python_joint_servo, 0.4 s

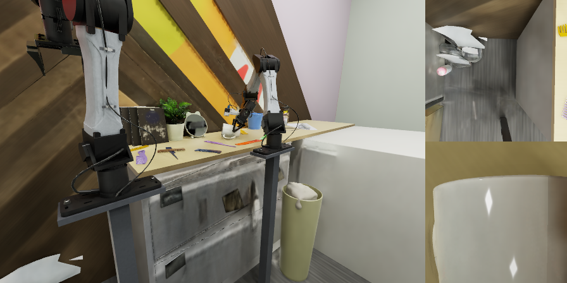R joints -31 111 71 -50 -35 -81, 339 -401 50, 29 50 -82, 78 -62 -11, 91. L joints 13 77 97 -84 6 12, 273 358 309, 44 0 -90, 0 -100 0, 92. Camera -448 375 230, 77 -60 -22, -62 -79 -1
right.servo_j([-0.542, 1.945, 1.234, -0.877, -0.615, -1.407])
right.gripper.move(0.091)
left.servo_j([0.235, 1.348, 1.697, -1.470, 0.105, 0.210])
left.gripper.move(0.092)

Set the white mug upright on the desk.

right.servo_j([-0.273, 1.963, 1.465, -1.070, -0.043, -1.114])
right.gripper.move(0.092)
